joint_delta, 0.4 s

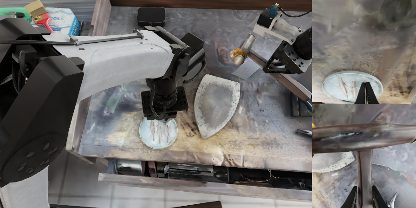R joints -9 115 89 -61 -22 -61, 393 -247 86, 9 37 -92, 80 -58 -15, 24. L joints -39 120 82 -58 7 -51, 264 10 17, -15 -2 -99, 20 -98 -1, 4. Camera 56 -3 570, 41 6 -91, 7 -100 -4

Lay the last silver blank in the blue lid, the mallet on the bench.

R527581576638634463476 L508485489512496513496
